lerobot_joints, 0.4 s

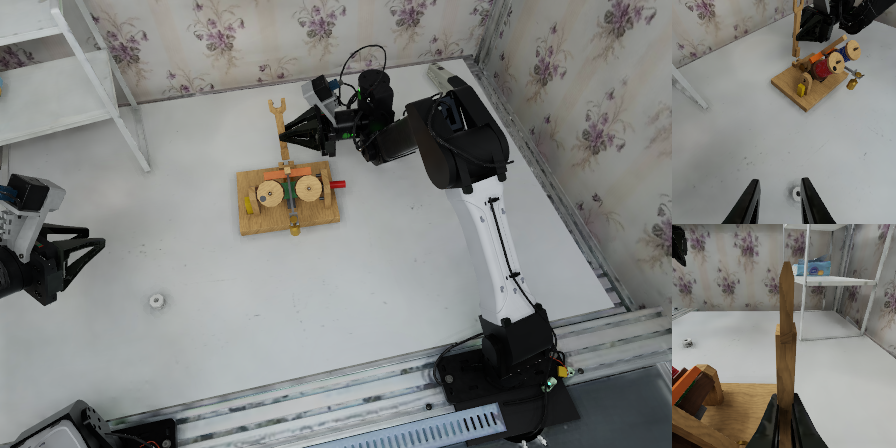R joints 11 143 87 54 -78 -2, 483 -41 107, 3 100 -1, 100 -3 0, 9. L joints 21 55 47 -49 51 50, 245 258 206, 60 -60 -53, -71 -70 0, 30. Camera -115 -8 712, 52 -12 -84, -21 -98 0
{"right_j1.pos": 11.3, "right_j2.pos": 142.7, "right_j3.pos": 86.7, "right_j4.pos": 54.1, "right_j5.pos": -77.6, "right_j6.pos": -1.6, "right_grip.pos": 10, "left_j1.pos": 21.2, "left_j2.pos": 54.8, "left_j3.pos": 46.5, "left_j4.pos": -49.3, "left_j5.pos": 50.6, "left_j6.pos": 49.8, "left_grip.pos": 32}

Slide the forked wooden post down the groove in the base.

{"right_j1.pos": 11.3, "right_j2.pos": 143.6, "right_j3.pos": 86.4, "right_j4.pos": 55.3, "right_j5.pos": -77.1, "right_j6.pos": -1.3, "right_grip.pos": 0, "left_j1.pos": 21.2, "left_j2.pos": 54.8, "left_j3.pos": 46.5, "left_j4.pos": -49.3, "left_j5.pos": 50.6, "left_j6.pos": 49.8, "left_grip.pos": 32}
